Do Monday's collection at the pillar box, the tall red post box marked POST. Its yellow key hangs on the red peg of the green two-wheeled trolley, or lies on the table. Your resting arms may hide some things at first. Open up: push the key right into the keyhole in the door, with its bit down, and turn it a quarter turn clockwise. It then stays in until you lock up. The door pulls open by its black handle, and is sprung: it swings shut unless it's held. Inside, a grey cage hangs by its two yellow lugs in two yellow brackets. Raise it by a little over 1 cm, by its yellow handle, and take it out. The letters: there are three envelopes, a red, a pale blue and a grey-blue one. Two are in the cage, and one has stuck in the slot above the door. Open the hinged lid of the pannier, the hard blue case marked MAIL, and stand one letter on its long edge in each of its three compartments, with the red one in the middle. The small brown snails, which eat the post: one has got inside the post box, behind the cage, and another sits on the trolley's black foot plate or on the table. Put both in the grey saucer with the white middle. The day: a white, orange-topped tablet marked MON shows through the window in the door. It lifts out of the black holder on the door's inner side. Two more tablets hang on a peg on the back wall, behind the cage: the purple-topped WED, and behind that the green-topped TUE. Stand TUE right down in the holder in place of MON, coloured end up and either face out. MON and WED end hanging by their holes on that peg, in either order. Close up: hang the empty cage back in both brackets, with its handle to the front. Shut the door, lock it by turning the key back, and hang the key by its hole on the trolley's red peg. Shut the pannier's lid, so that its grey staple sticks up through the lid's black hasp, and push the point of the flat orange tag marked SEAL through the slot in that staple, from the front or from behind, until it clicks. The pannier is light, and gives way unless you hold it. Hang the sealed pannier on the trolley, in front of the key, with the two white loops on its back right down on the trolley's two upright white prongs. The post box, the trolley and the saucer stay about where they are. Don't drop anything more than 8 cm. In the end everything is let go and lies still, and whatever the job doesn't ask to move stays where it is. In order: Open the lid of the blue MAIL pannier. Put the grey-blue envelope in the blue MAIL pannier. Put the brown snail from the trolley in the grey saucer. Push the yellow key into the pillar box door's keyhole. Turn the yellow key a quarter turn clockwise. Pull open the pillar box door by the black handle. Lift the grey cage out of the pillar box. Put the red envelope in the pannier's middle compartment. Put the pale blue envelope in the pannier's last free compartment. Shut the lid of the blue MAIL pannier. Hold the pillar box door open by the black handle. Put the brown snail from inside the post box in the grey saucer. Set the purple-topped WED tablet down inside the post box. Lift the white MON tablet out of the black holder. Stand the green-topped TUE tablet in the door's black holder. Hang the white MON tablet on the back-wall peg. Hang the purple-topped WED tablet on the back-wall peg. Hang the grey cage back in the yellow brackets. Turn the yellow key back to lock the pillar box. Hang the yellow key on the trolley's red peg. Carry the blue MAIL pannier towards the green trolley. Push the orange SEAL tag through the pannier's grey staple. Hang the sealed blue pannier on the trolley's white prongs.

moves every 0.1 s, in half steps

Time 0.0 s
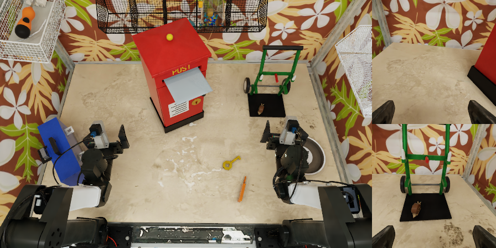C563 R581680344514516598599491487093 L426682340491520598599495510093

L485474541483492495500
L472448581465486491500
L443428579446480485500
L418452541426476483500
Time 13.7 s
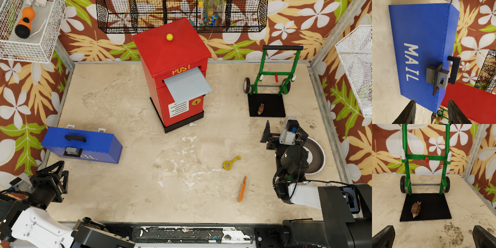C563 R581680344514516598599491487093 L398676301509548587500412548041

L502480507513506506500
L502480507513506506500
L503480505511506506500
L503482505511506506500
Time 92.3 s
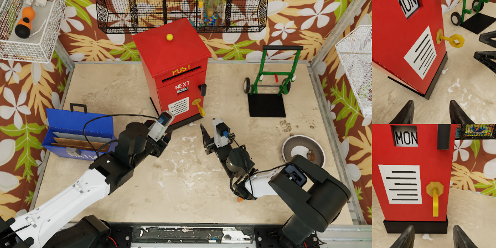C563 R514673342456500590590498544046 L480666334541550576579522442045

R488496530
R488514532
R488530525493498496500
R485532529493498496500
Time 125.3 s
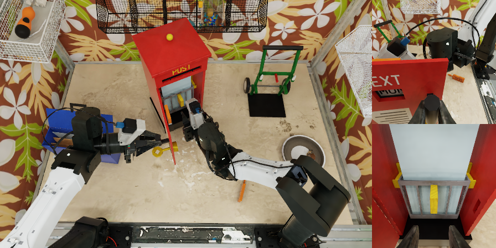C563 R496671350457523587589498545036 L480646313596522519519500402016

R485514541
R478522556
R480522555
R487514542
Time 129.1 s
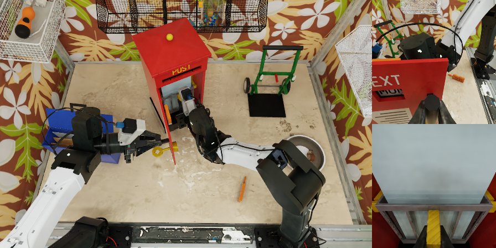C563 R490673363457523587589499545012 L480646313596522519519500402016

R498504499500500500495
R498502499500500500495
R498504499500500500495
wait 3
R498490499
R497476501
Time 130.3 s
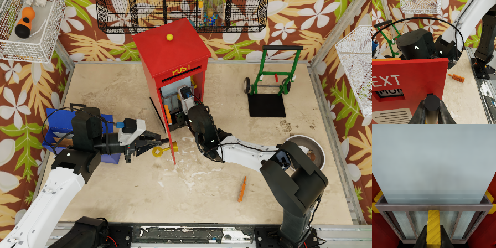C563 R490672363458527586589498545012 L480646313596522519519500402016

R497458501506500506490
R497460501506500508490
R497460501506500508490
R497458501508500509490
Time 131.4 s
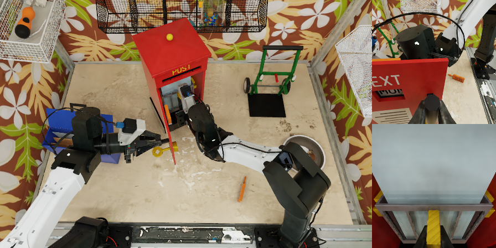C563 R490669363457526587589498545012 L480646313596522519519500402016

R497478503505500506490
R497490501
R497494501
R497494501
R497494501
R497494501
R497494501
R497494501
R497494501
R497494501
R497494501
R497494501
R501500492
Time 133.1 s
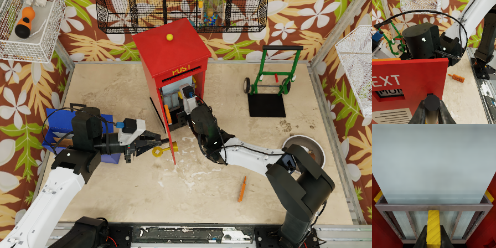C563 R491667360456521587589500545012 L480646313596522519519500402016

R520524456495502496490
R522530457495502494490
R523536455495502494490
R531538441494502494490
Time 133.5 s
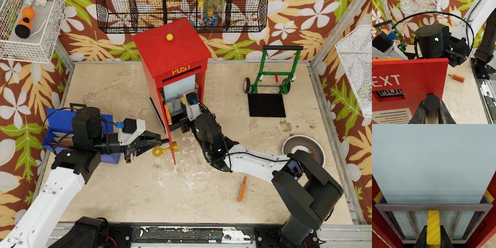C563 R494667355456521587589500545012 L480646313596522519519500402016

R538536428494502494490
R543528417493502496490
R544522413495504496490
R551520418495506496490
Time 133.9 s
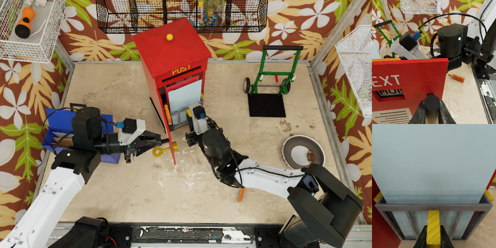C563 R499668342455521587589500546012 L480646313596522519519500402016

R562524423495508494490
R611522456492518493490
R652518485492528493490
R678516502490532491490
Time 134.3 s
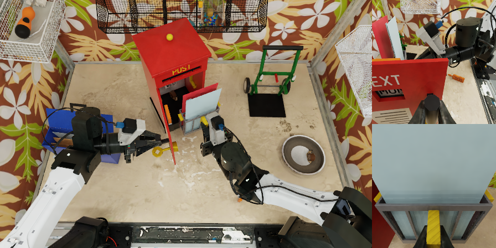C563 R514662336460516590592503540012 L480646313596522519519500402016

R687526507487532488490
R674542495482528484490
R664554487479524481490
R639562479477520480490
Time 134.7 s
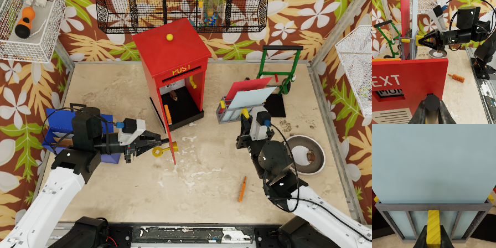C563 R545655338480512597598504519012 L480646313596522519519500402016

R621568478474518481490
R587574477474510483490
R566576479473506485490
R535578484473502487490
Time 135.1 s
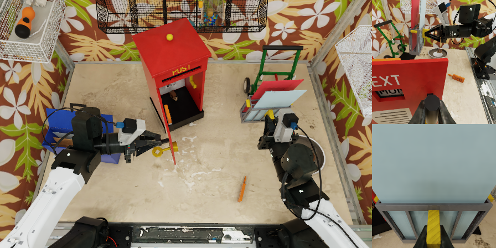C563 R561654336491512599600503509012 L480646313596522519519500402016

R511576487473498487490
R499574489474496490490
R501570492476496490490
R501564492480498491490
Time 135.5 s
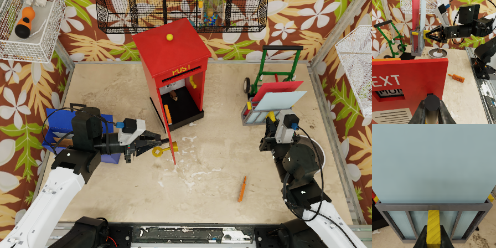C563 R562656335490515598599502510012 L480646313596522519519500402016

R501562492480498491490
R502560492480498490490
R502560492480500490490
R502560492482500490490
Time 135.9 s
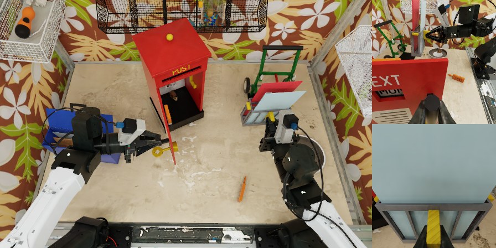C563 R561656335489515598599502511012 L480646313596522519519500402016

R504560493482500492490
R504558493482500492490
R502558492482500492490
R504558493482500492490
R502558492482500492490
R502558492482500492490
R504558493482500492490
R504558493482500492490
R504558493482500492490
R504558493482500492490
R504558493482500492490
R502558492482500492490
R502554492483500493490
R503540497487500494490
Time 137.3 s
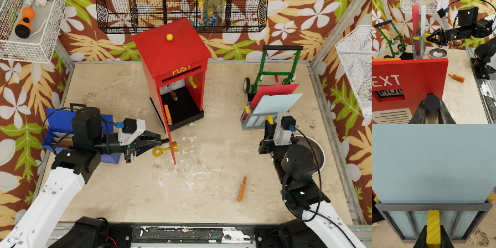C563 R562660334490520597599500511012 L480646313596522519519500402016

R503528499491500495490
R501522498493500496490
R501522498493500496490
R503522499493500496490 L522498503498484499500
R501524498493500496490 L542498505498468499500
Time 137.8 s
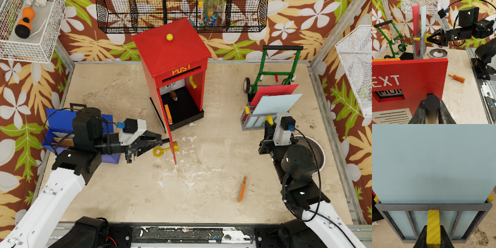C563 R562660334489520597599500511012 L481646313595522522522500403016

R501522498492500498490 L556498514499452497500
R501522498492500498490 L558498521497446497500
R503522499492500498490 L557498526497444495500
R501522498492500498490 L554498530497444495500
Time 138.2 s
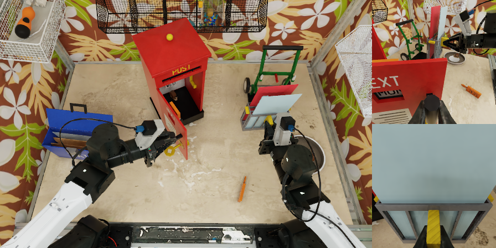C563 R562660334489520597599500511012 L491646316586523546547500412016

R503522499492500498490 L550498533499442496500
R501522498492500498490 L547498536499442496500
R501520498492500498490 L545498542499442496500
R503520499492500498490 L543498543499442497500
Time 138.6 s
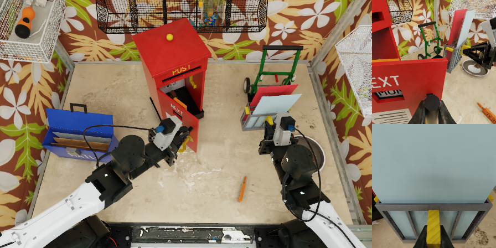C563 R562661334489521597599500511012 L499646321570522568570500429016

R501520498492500498490 L540498546499442497500
R500518500494500498490 L537498549499442497500
R500518500495500496490 L532498552499442497500
R500518500495500496490 L529498553499442497500
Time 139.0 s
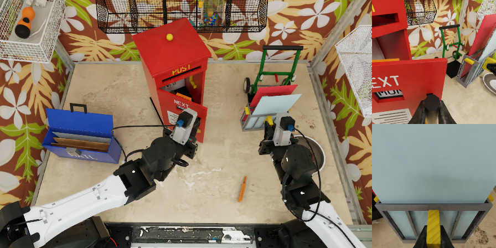C563 R562661334489521597599500511012 L505646329548522585587500451016

R502516501494500498490 L524498556499442497500
R500516500 L520498557499442497500
R500516500 L515498557501442498500
R502518501494502498490 L511498558501442498500
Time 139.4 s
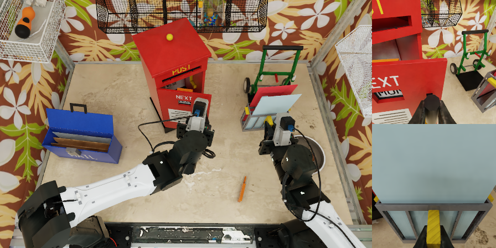C563 R562661334489521597599500511012 L509646338522522595597500478016

R500516500 L506498559501442498500
R500516500 L502498559501442498500
R500516500 L497498556501446498500
R502516501 L493498548501452498500
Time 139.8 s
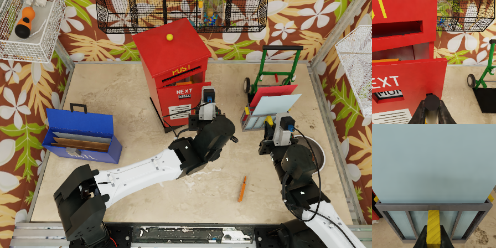C563 R562661334489521597599500511012 L511646348495522597600500505016

R503516499 L492498537501460498500
R503516499 L490498530501466498500
R503516499 L488498524503470499500
R503516499 L487498521503474499500
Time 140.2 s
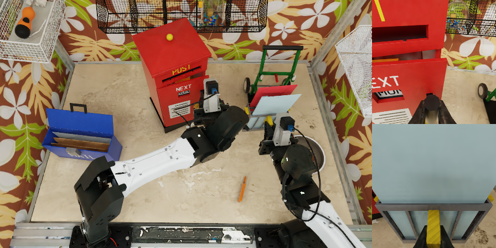C563 R562661334489522597599499511012 L510646353480522596598500520016

R502514501 L488498519503476499500
R502514501 L488498519503478499500
R503514499 L486498519504478499500
R503512499 L486498517504478499500
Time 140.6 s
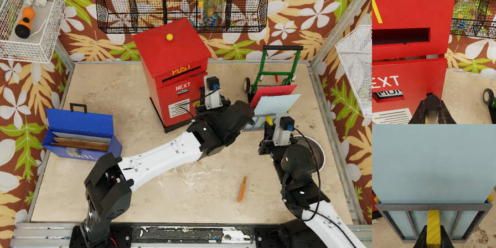C563 R562662334489522597599499511012 L510646356473523594596500527016

R503512499 L488498513504482499500
R503512499 L489498509504486499500
R503514499 L490498505504490499500
R503512499 L490498505504490499500
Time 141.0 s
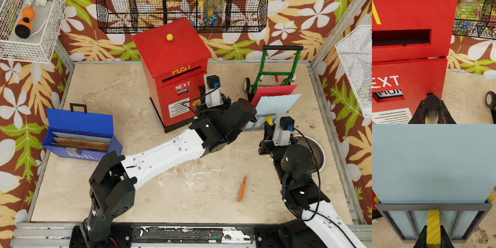C563 R562662334489522597599499511012 L510646356471523593595500530016

R503512499 L491498503504490499500
R503512499 L490498505504490499500
R503512499 L490498505504490499500
R503512499 L492500504504492499500
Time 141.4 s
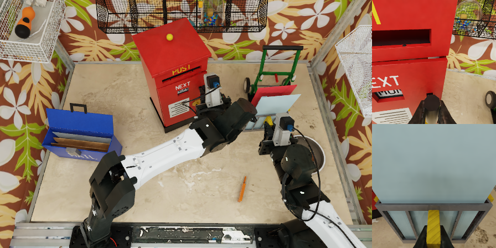C563 R562662334489522597599499511012 L510646356471523593595500530016

R503510499 L492500506504492499500
R503510499 L492498506504492499500
R503510499 L490498505504490499500
R502510501 L490498505506490500500
R502510501 L490498505506490500500
R502508501 L492500506506492500500
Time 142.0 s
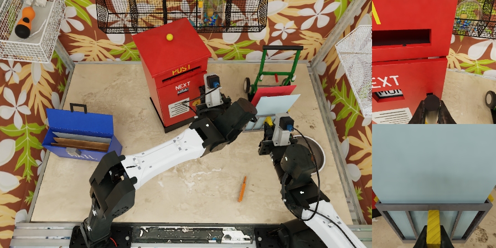C563 R562662334490523597599499511012 L510646356471523593595500530016

R503506499 L492500506504492499500
R503504499 L492500506504492499500
R503504499 L492498506506490500500
L490498505506490500500
L490498505506490500500
L492498506504492499500
L492498506504492499500
L492498506506492500500
L490498505506490500500
L490498505506490500500
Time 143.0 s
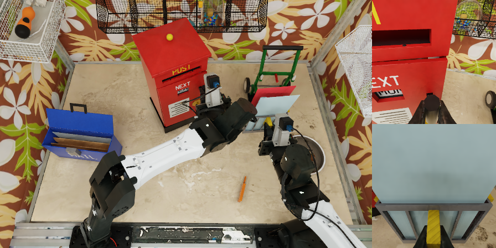C563 R562663334490524597599499511012 L510646356471523593595500530016

L492500506504492499500
L492500506504492499500
L492500506506492500529
L490498505506490500529
L488498505506488500518
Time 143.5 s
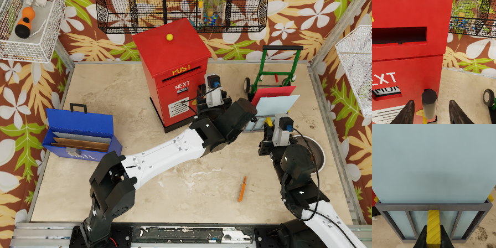C563 R562663334490524597599499511012 L511646356473525593596500528044

L484496503508488501500
L484496503508488502500
L484494505508486501500
L482494505508486501500
L482494505508486501500
L497478463506486502500
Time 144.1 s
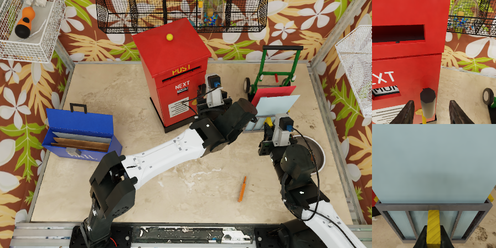C563 R562663334490524597599499511012 L511647356473525593596500528044

L512462422506486502500
R460500481496486513490 L504446409494508498500
R420500460491472527490 L477444415486526498500
R395500439488462538490 L447452441484542499500
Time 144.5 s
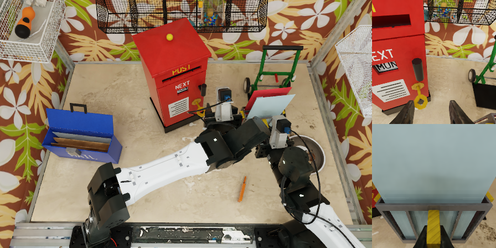C563 R556662331482523595598505518012 L517645341487534593599502513044

R392504432484458543490 L444436463487552489500
R409508437482462538490 L466434476497562482478
R420508447481466534490 L486446485505568478478
R435496460485472529490 L502460486513570479487
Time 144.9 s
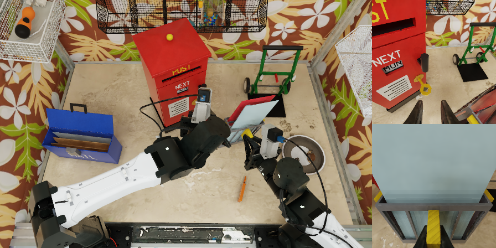C563 R542661322460523589591523535012 L510640334520543588598496480023

R447486468488478525490 L513458485522574478500
R464486480493484517490 L521448479531574474500
R476486488496490511490 L522440476538574472500
R485484495499494508490 L526438472543572470500
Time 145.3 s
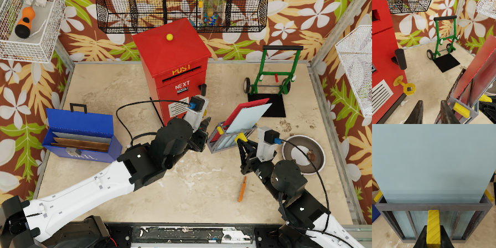C563 R538661319454524585587531539012 L512642329556536574581491443023

R487484496500494506490 L528442471547572471500
R489484496500494506490 L527452475545566472500
R489484496501494504490 L526458477541560475500
R488484498501494504490 L522460484536548478500
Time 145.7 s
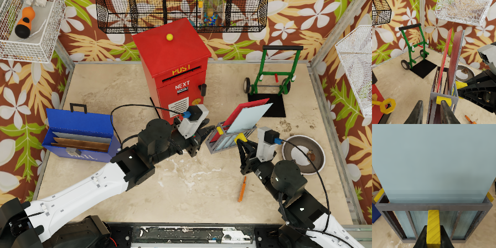C563 R538661319453524585587532539012 L516642324582522553555494417023

R490484499501494504490 L519468492529538480500
R490484499501494504490 L511476504521520486500
R490484499501496504490 L503480511514506488500
R488484498501496504490 L495476517511496491500
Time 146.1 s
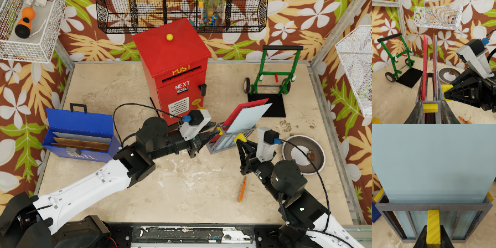C563 R537661319453524585586532539012 L520641320591514539540498408023

R490484499501496504490 L490478524509490492500
R490484499501496504490 L487484527506488494500
R490484499501496504490 L486484529506486494500
R490484499501496504490 L486484529506486494500
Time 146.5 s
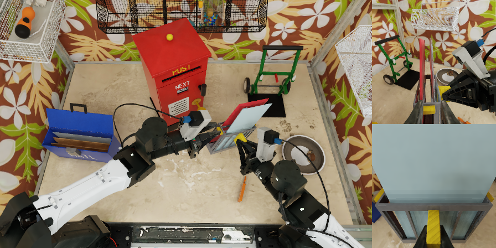C563 R537661319453524585586532539012 L520640320592513538538499408023

R490484499503496505490 L486486531504486493500
R490484499503496503490 L486486531504486493500
R490484499503496503490 L486486531504484493500
R490484499503496503490 L486488531504484495500
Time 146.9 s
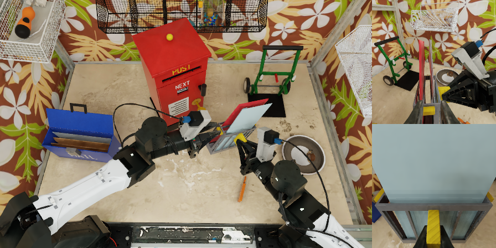C563 R537661319453524585586532539012 L520640320592512537538499407023

R490484499503496505490 L486488531504484495500
R490484499503496505490 L486490531504484495500
R492484499503496503490 L486490531504484495500
R492484499 L486488531504484495500
R492484499 L486488531504484495500
R492484499 L486488531504484495500
R492484499 L486488531504484495500
R492484499 L486488531504484495500
R492484499 L486490529504486495500
R494484500 L490494524501488496500
R494484500 L495498515501492498500
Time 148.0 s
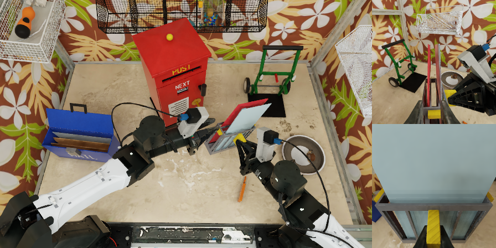C563 R537661318452524585586532540012 L519639322591510541541500409023

R496486501 L497500510499494497500
R496486501 L498500508
R497486503 L498500508
R497486503 L498502506
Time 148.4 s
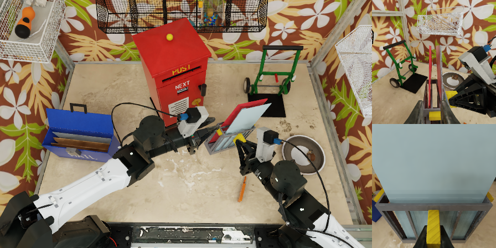C563 R537661318452523584586532540012 L519638323590509542542501409023

R497488503 L498504506
R497488501 L496504505
R497488501 L498504506
R497488501 L517512512492496498500
R497488503 L533518515489496496500
R497488503 L538516518489496496500
R497488501 L539498517491496495500
